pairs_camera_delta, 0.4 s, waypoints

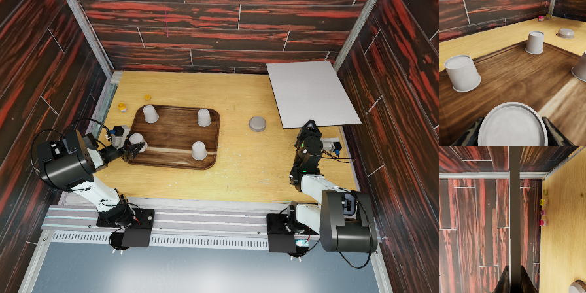R 337 -85 859, 35 -78 52, -1 55 84, 9. L -333 -26 945, 68 -45 58, 71 61 -36, 56. Camera 886, 1 -50 -86

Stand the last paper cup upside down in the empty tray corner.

R: position x=+0 y=+0 z=+0 rotation rx=+0.0 ry=+0.0 rz=+0.1 grip=-9 | L: position x=+1 y=-3 z=-8 rotation rx=+1.2 ry=+1.9 rz=-0.1 grip=-3
